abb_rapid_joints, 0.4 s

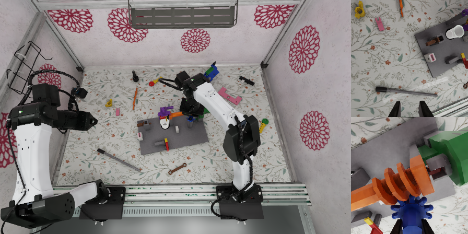R joints 31 118 108 -81 0 45, 335 -101 144, 0 -1 -100, -23 -97 1, 17. L joints 12 74 84 -82 21 20, 255 297 267, 35 -30 -89, -23 -95 22, 21. Camera -42 -35 905, 44 1 -90, -1 -100 -2
T_ROB_R: MoveAbsJ [30.9,118.3,108.2,-80.8,-0.2,44.5], vmax, fine, tool0;
T_ROB_R: g_MoveTo 16.9;
T_ROB_L: MoveAbsJ [12.4,74.5,83.7,-82.3,21.1,19.7], vmax, fine, tool0;
T_ROB_L: g_MoveTo 20.6;

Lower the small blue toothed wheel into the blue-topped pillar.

T_ROB_R: MoveAbsJ [30.9,117.2,106.5,-79.1,-0.1,45.1], vmax, fine, tool0;
T_ROB_R: g_MoveTo 0.0;
T_ROB_L: g_MoveTo 21.4;
